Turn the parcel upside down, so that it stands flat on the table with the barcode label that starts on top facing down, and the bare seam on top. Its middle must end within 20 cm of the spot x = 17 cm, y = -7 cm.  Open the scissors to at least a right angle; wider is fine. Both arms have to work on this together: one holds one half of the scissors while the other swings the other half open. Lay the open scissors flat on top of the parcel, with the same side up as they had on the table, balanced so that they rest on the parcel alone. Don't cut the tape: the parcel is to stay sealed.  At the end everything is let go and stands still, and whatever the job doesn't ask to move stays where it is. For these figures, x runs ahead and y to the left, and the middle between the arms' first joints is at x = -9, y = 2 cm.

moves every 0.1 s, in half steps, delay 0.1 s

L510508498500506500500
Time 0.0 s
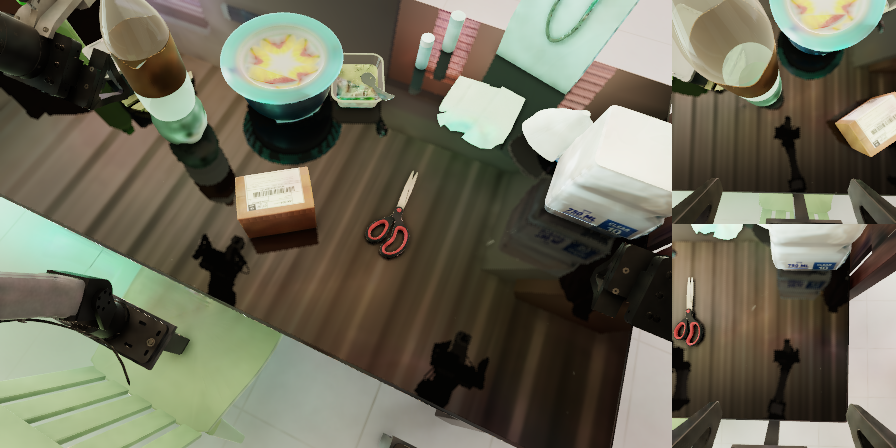C566 R578604275520587544591501458092 L415602349516589543591504459092

L519516494498510500500
L538532487498522502500
L560538483500534502500
L550526485504532501500
L552524486506534501500
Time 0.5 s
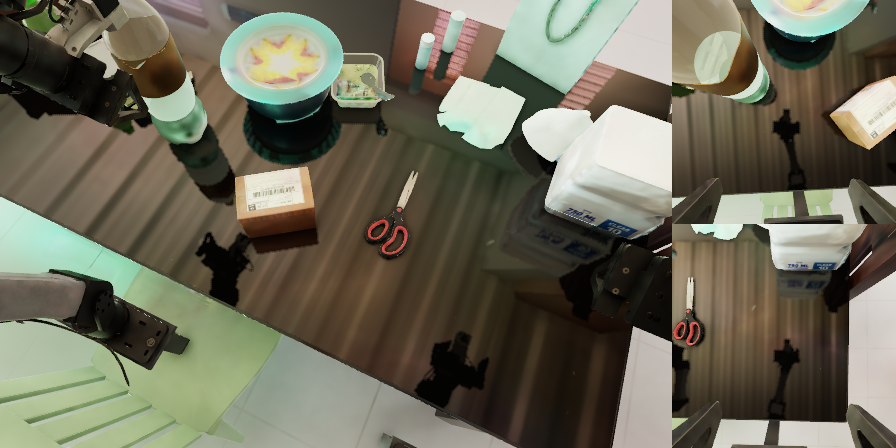C566 R578604275520587544591501458092 L421609346518591537587503450092

L560526485506538499500
L560526483506536499500
L564530484504538499500
L568532483503540497500
L564528482503538497500
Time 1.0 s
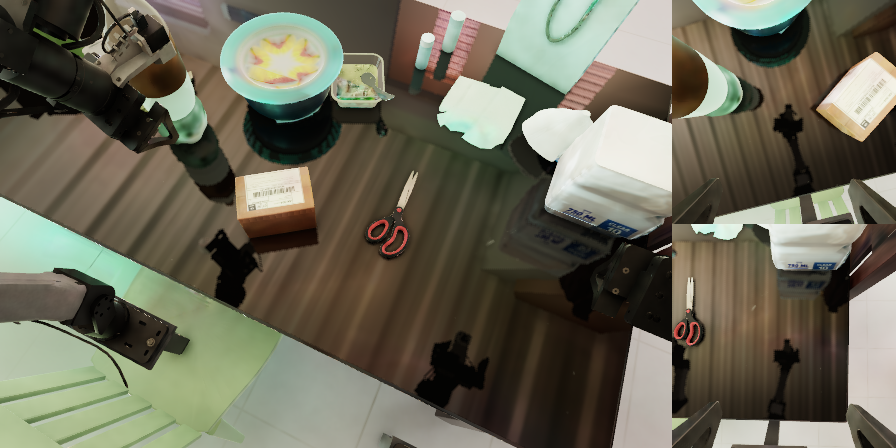C566 R578604275520587544591501458092 L431617344522592532574505433092

L565532481501540496500
L570538482501542496500
L564536484500538498500
L570544484498540498500
L572544484498542498500
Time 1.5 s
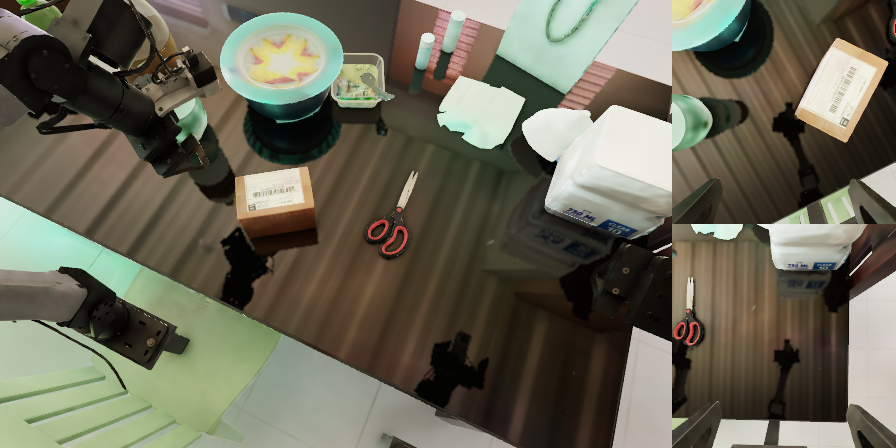C566 R578604275520587544591501458092 L442625340528593525557505418092

L566542483498538498500
L567544481497540497500
L569542480497542497500
L565540479497540497500
L557540481497534497500
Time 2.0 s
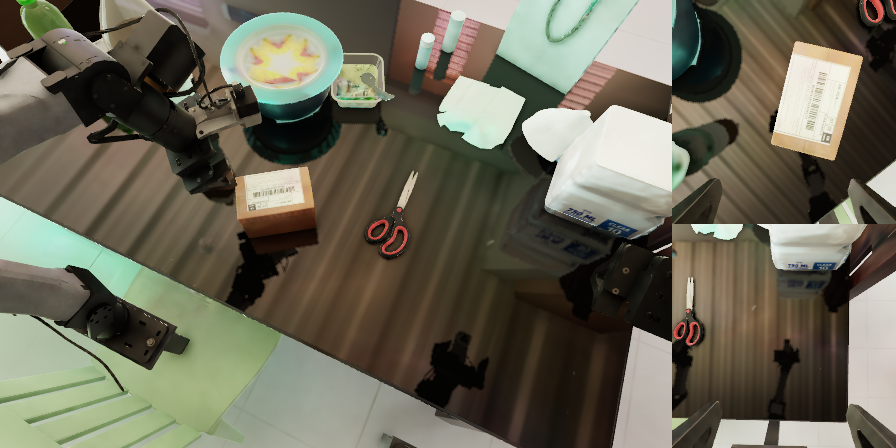C566 R578604275520587544591501458092 L453634337531594517537504407092

L545538482497528497500
L540534485497524497500
L534530486497522497500
L530524487497518497500
L524518487497516497500
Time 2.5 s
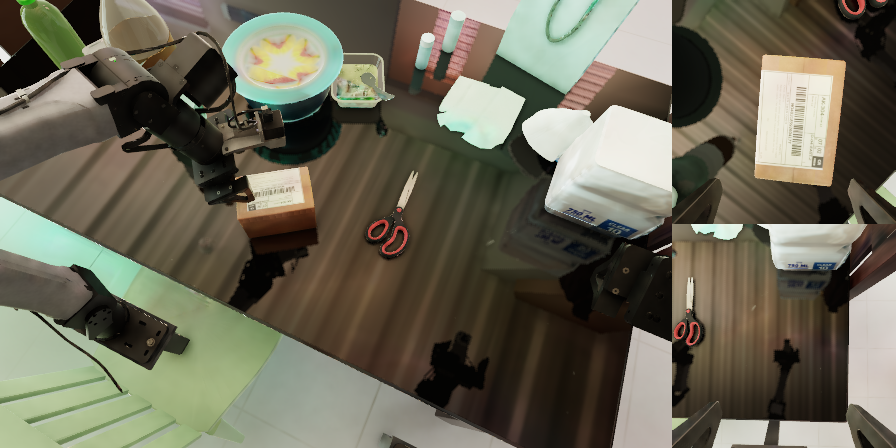C566 R578604275520587544591501458092 L460641336532594512524504403092

L520516487495512497500
L518520488495512497500
L515522486496510499500
L515524484496510499500
L513520485496510499500
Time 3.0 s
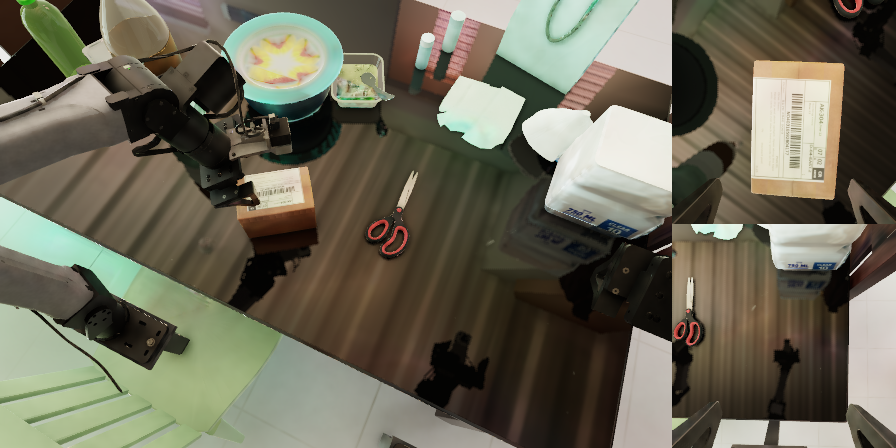C566 R578604275520587544591501458092 L462644335533594511521504402092

L512514489495508497500
L510508490495508497500
L508506490495508497500
L508506488496506499500
L506506488494506499500
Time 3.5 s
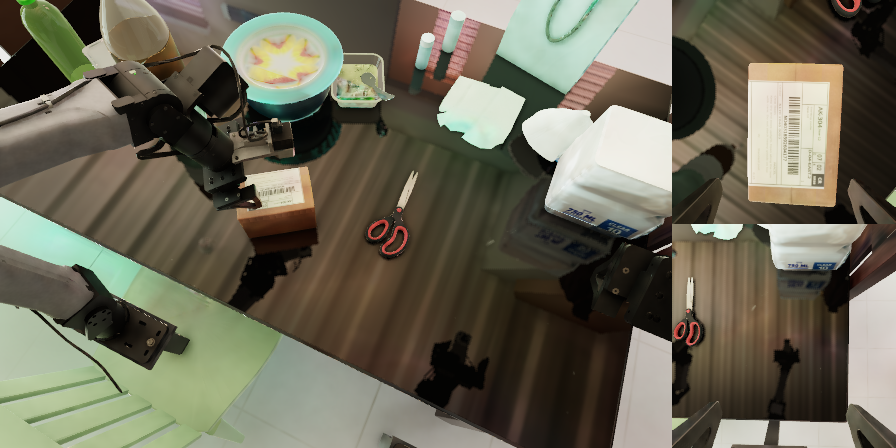C566 R578604275520587544591501458092 L462645335533594511519505402092

L506506488496504499500
L504504491
L503502493
hold
hold
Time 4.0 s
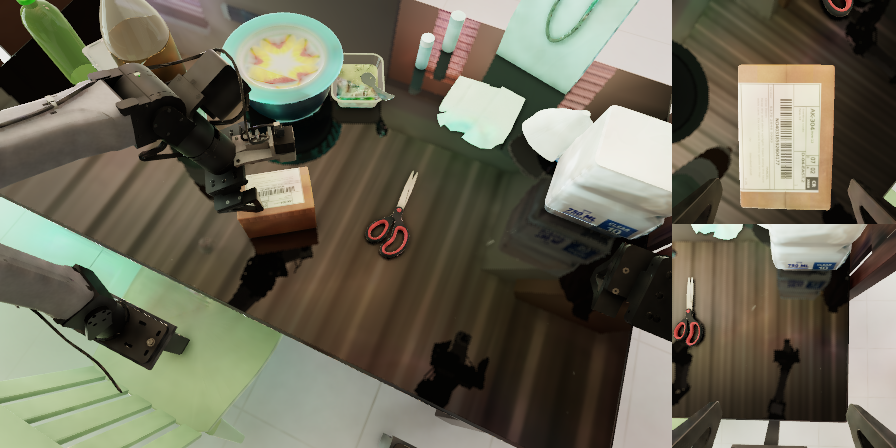C566 R578604275520587544591501458092 L463646334534594508517502402092

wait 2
L507508505
L514516509500502500500
L514534507
L510548506
L505554503
L506548507
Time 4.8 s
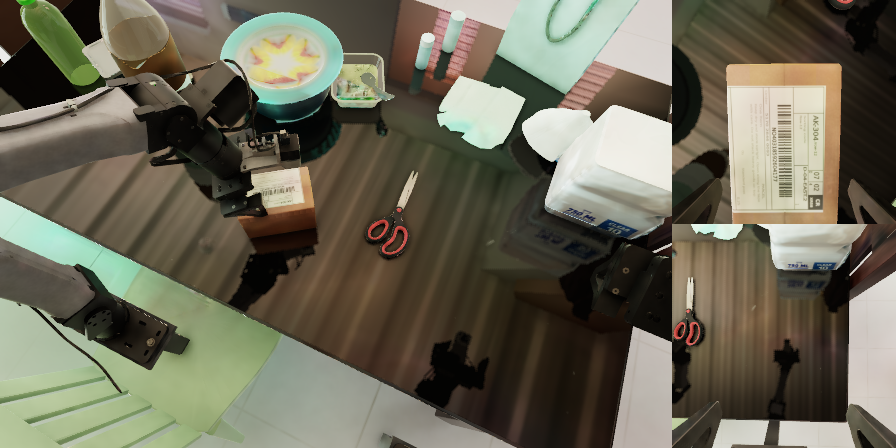C566 R578604275520587544591501458092 L464652334533594507516501401092

L508540510
L510530510
L510522510
L508518507
L505516505
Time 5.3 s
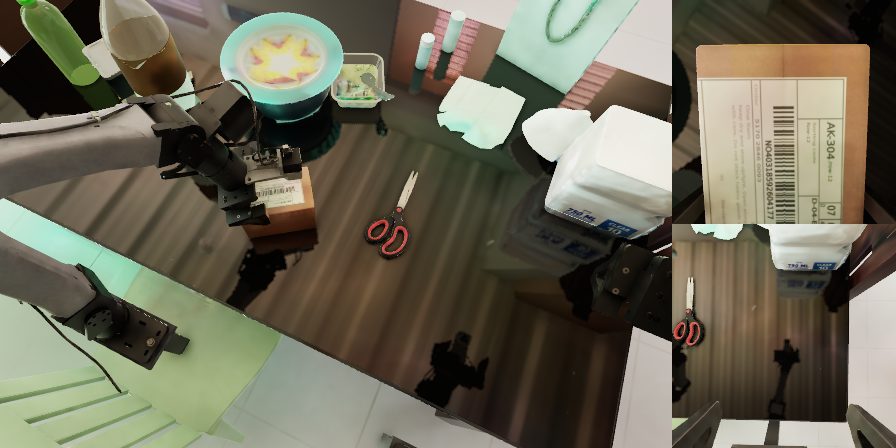C566 R578604275520587544591501458092 L464660334533594507516502401092

L500518502
L500518502
L500518500
L500514502
L500508502
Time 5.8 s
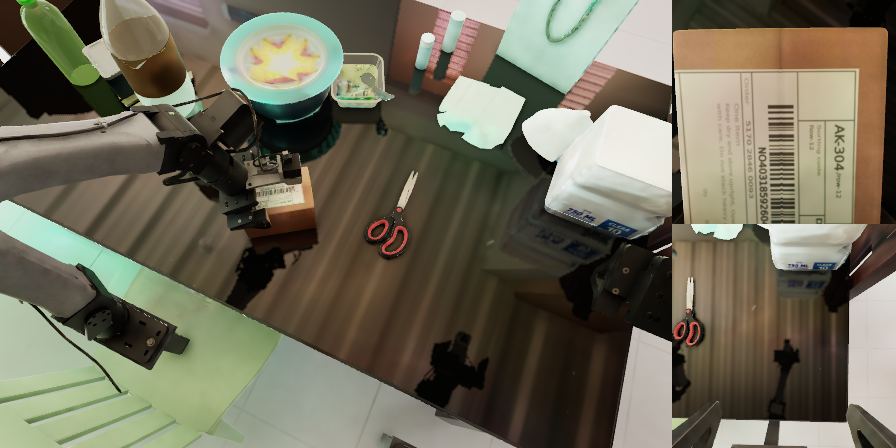C566 R578604275520587544591501458092 L464663334534594507516502401092

L503504503
L503502503
hold
hold
hold
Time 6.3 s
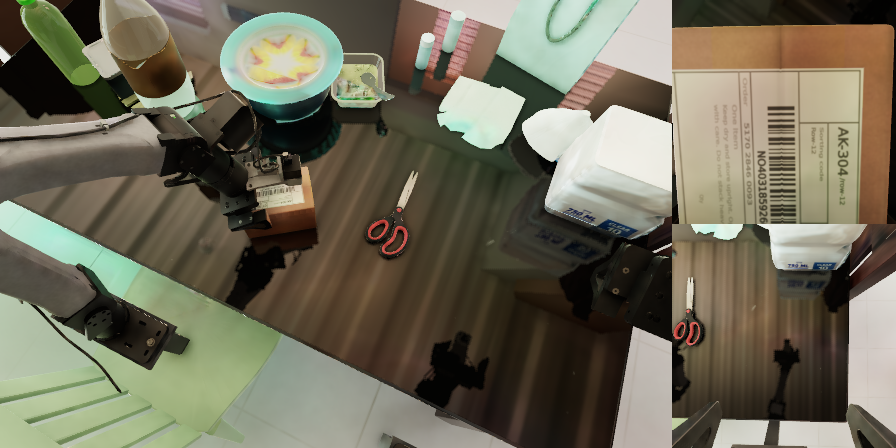C566 R578604275520587544591501458092 L464664334534594508516502401092

L500500502500498500494
L500500502500498500494
L500500502500498500488
L500500500500498500488
L498500500498498500488
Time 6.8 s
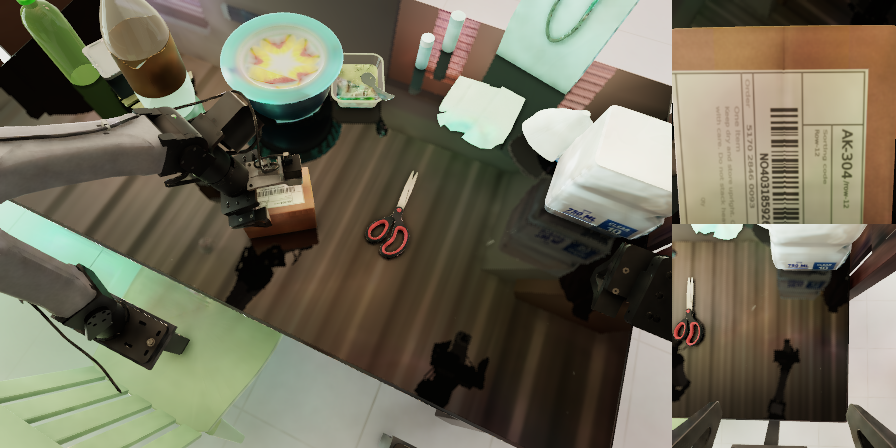C566 R578604275520587544591501458092 L464664334534594508516502401083

L498500500498498502488
L498500500498498500488
L498500500500498500494
L500500500498500500494
L500486500498498500494
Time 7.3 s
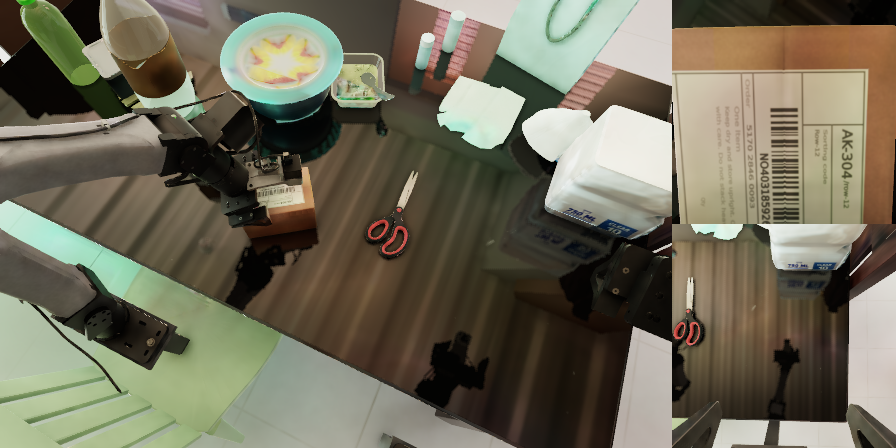C566 R578604275520587544591501458092 L464664334534594508516502401080

L500472500498498500504
L505448497495496495500
L515424495490496490500
R493502504503498503500 L528418490483492477500
R485506507506498509500 L542416487478488466500
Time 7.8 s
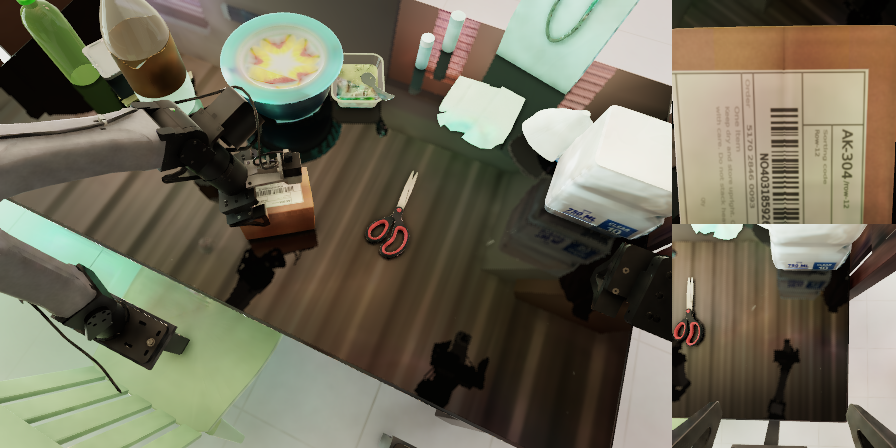C566 R578604275520587544591501458092 L465661333533594504517498402080

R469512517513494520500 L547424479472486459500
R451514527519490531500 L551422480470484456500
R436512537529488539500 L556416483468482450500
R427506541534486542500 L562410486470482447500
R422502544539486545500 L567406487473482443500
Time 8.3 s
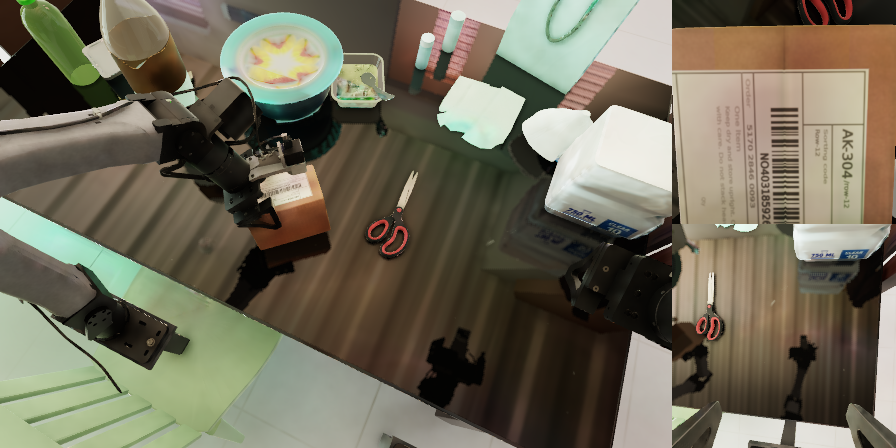C566 R572609278505588548591516461092 L471656327547587489525475407080

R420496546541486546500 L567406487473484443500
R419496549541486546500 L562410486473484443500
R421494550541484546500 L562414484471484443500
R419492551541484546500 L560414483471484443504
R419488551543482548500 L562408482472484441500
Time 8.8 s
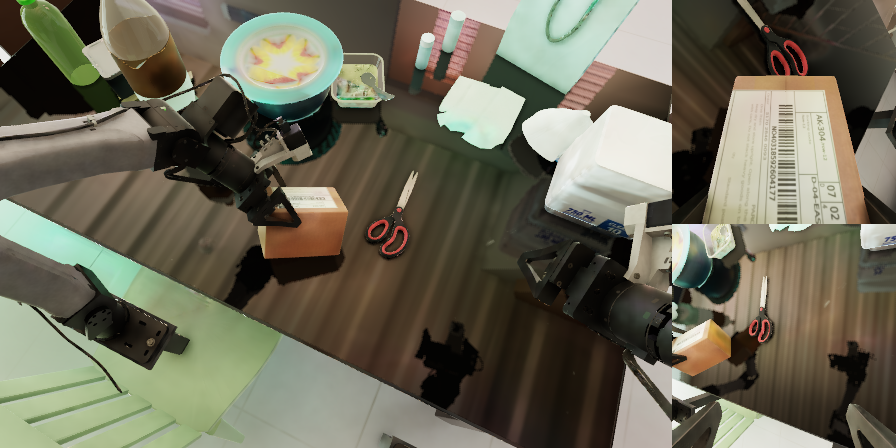C566 R560615284479577561584546470092 L480650324568571481529450419086

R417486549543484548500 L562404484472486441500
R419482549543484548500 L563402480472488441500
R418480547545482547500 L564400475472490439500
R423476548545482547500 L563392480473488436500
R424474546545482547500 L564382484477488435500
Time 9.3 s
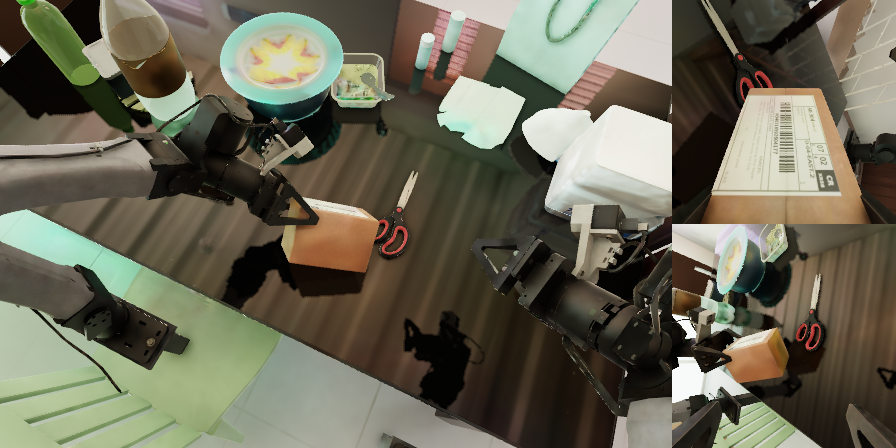C566 R546621292456556570568572485092 L488646319584550478527427438083

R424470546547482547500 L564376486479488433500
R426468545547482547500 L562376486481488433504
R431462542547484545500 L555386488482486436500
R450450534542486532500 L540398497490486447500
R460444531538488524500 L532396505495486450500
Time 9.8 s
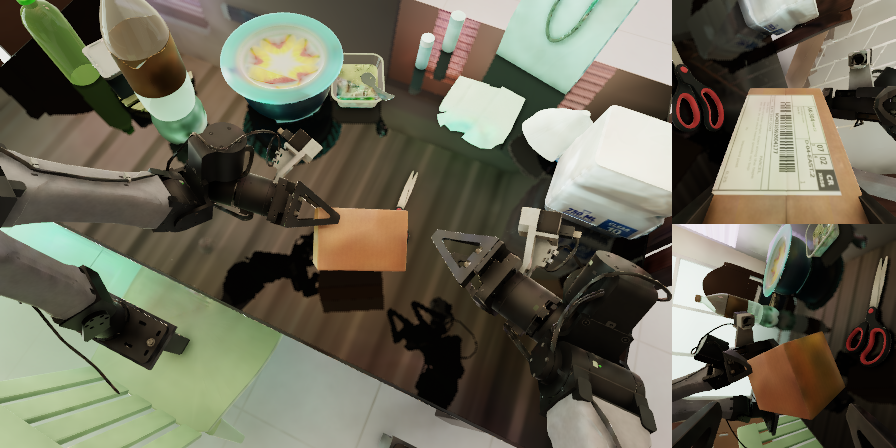C566 R533627298440529574544590500092 L498639314595524479514410458081

R466448530533488517500 L527400510500486453500
R464468524526488515500 L522410507501486457500
R467476518521490514500 L517420504504488462500
R472476514519492510500 L513424505504488464500
R476476512516494507500 L510424508507488466500
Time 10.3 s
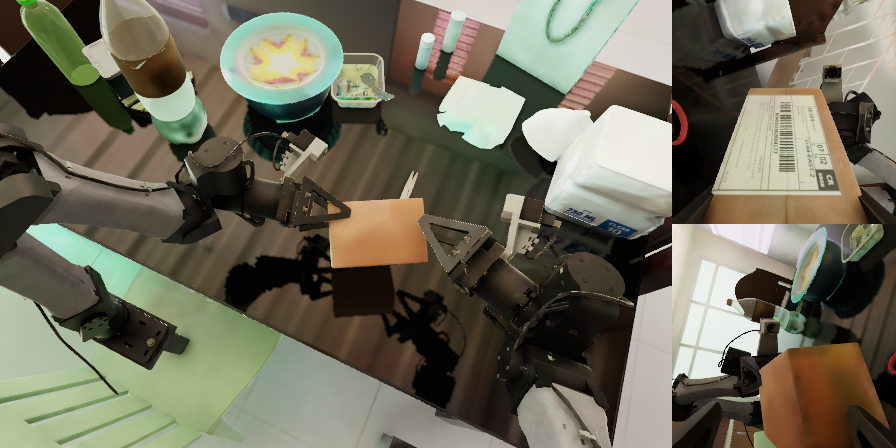C566 R527623304435513575533594513092 L502634313598511482504406468081

R480478513515496503500 L508428508507488468500
R480484513513496503500 L508432507510490469500
R476492512509494502500 L509434502510490469500
R477494507507494503500 L508434498510494471500
R475492499506492501500 L505432495512496473500
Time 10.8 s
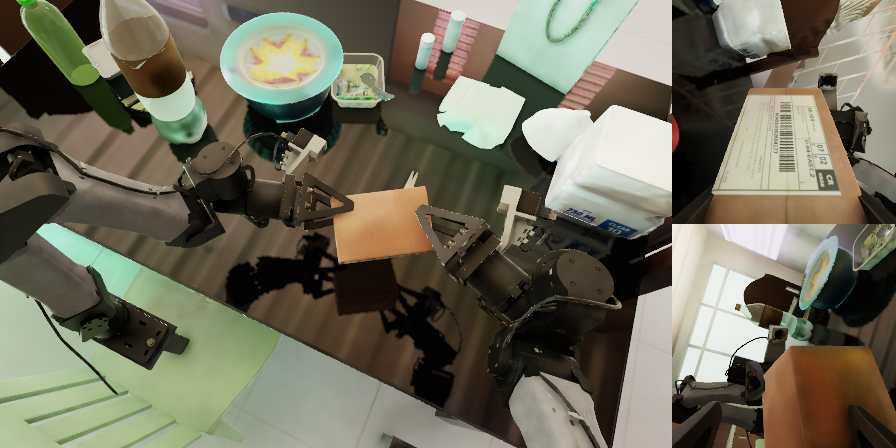C566 R526622307436508576531594517092 L504633314599506487502404471081

R474492494504490501500 L505430495514498472500
R474494492504488501500 L505430493516498472500
R474494492504488501500 L504432491516500472500
R473494490502486502500 L502432491517500474500
R473500490501486504500 L502436491515502476500
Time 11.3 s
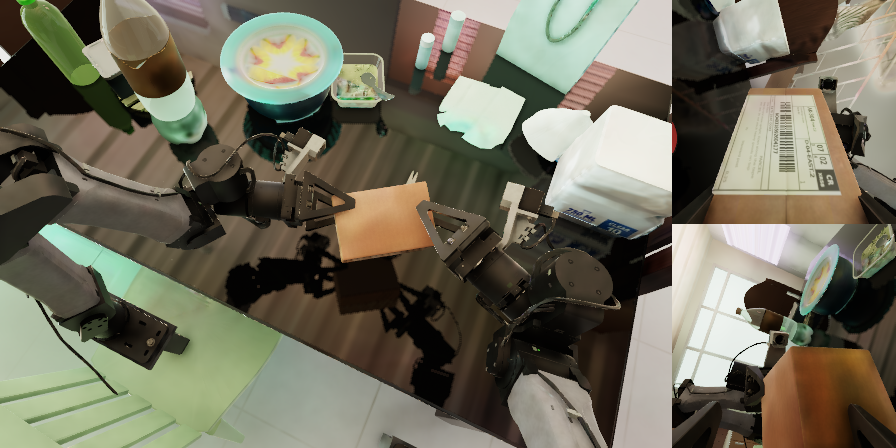C566 R527621308437506578532593519092 L504632315599505489501404472081

R473502490499486504500 L502438491515502476500
R473502488499486504500 L502440491513502477500
R473504488497486503500 L502440489513502477500
R473506488497486503500 L502442489513502477500
R471506488497486503500 L502442489514502479500
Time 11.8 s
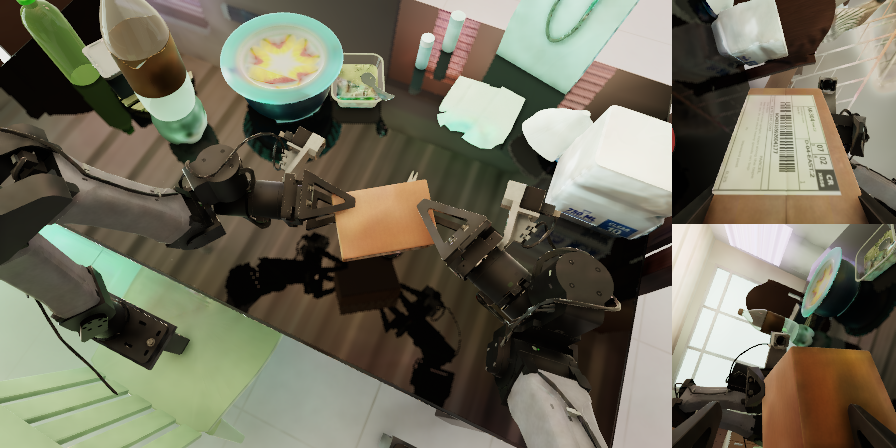C566 R527620308437505578532592520092 L504632315599504490501404472081

R470506486497486503500 L502442489516504478500
R482504485497488503500 L497464495508502488490
R493504485497488503500 L494484499500500500490
R516502482497492503500 L487482499
R539498481498496502500 L481480496
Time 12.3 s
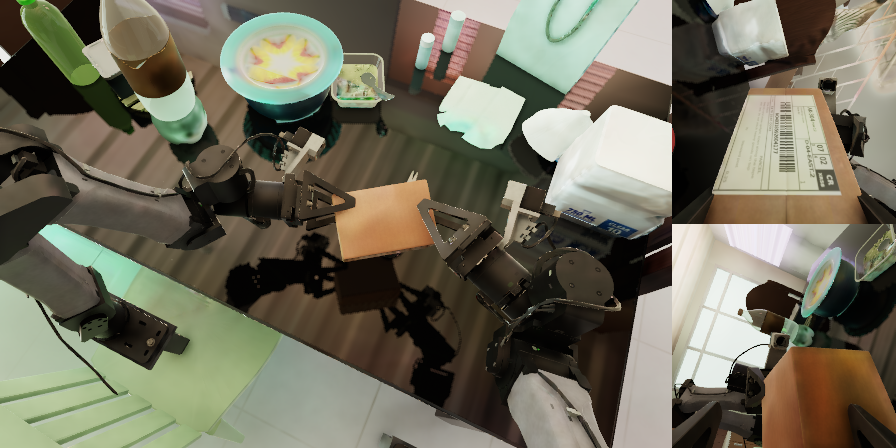C566 R527620308437505578532593520092 L504632315599504490501404472080

R540498479493498504500 L478480501499490496490
R536500480489502507500 L478474503496480493490
R511502477483502508500 L484466510495468489490
R497498476482502510500 L490456521495456485490
R489498478478504513500 L493452532494446481490
